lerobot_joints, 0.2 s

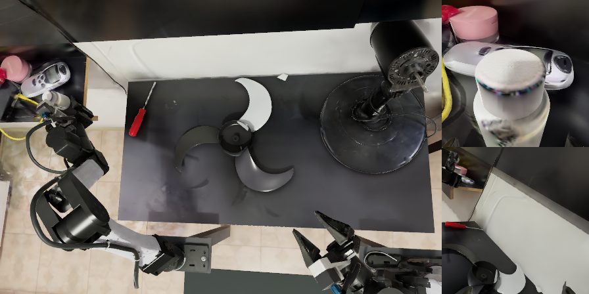R joints 93 46 11 40 50 -30, 112 -48 342, 72 69 7, 60 -67 43, 60. L joints 39 115 51 51 4 -2, 417 640 214, 79 57 -22, 59 -81 4, 73. Camera 147 0 1081, 17 18 -97, 3 -98 -18
{"right_j1.pos": 93.4, "right_j2.pos": 45.8, "right_j3.pos": 11.4, "right_j4.pos": 40.2, "right_j5.pos": 50.0, "right_j6.pos": -30.1, "right_grip.pos": 66, "left_j1.pos": 39.4, "left_j2.pos": 115.3, "left_j3.pos": 51.4, "left_j4.pos": 50.8, "left_j5.pos": 4.0, "left_j6.pos": -1.5, "left_grip.pos": 80}

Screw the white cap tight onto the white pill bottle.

{"right_j1.pos": 93.4, "right_j2.pos": 45.8, "right_j3.pos": 11.4, "right_j4.pos": 40.2, "right_j5.pos": 50.0, "right_j6.pos": -30.1, "right_grip.pos": 66, "left_j1.pos": 40.0, "left_j2.pos": 100.5, "left_j3.pos": 40.7, "left_j4.pos": 48.4, "left_j5.pos": 4.6, "left_j6.pos": -1.4, "left_grip.pos": 81}
